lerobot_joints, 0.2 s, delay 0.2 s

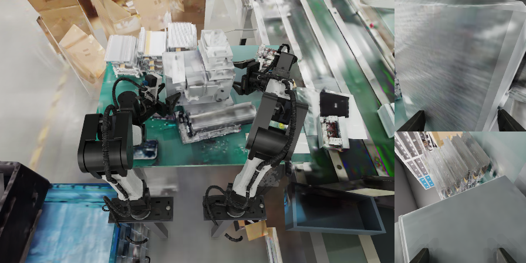R joints -21 100 66 -13 -62 66, 433 -164 194, 62 71 -34, -45 -3 -89, 67. L joints 4 92 24 61 45 -1, 377 60 167, 75 -66 -8, -65 -75 10, 73. Camera -166 -7 833, 49 -3 -87, -3 -100 2
{"right_j1.pos": -21.1, "right_j2.pos": 99.6, "right_j3.pos": 66.3, "right_j4.pos": -12.9, "right_j5.pos": -62.1, "right_j6.pos": 66.3, "right_grip.pos": 71, "left_j1.pos": 3.6, "left_j2.pos": 92.3, "left_j3.pos": 24.5, "left_j4.pos": 61.5, "left_j5.pos": 44.9, "left_j6.pos": -1.5, "left_grip.pos": 78}

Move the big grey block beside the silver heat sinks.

{"right_j1.pos": -15.6, "right_j2.pos": 97.4, "right_j3.pos": 67.7, "right_j4.pos": -17.9, "right_j5.pos": -68.7, "right_j6.pos": 67.1, "right_grip.pos": 71, "left_j1.pos": 6.0, "left_j2.pos": 87.4, "left_j3.pos": 24.4, "left_j4.pos": 66.5, "left_j5.pos": 54.3, "left_j6.pos": -1.8, "left_grip.pos": 73}
